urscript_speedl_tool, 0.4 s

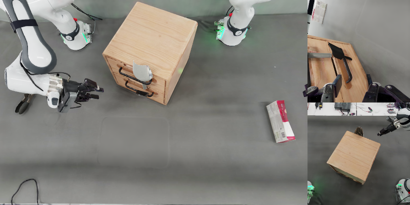R -286 802 340, 71 69 12, -61 69 -39, 49. Camera 1043, -3 94 34, 100 3 0

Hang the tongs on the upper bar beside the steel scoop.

speedl(in_tool([0.109, 0.234, -0.253, 0.06, 1.21, 1.51]), a=5)
rq_move(114)
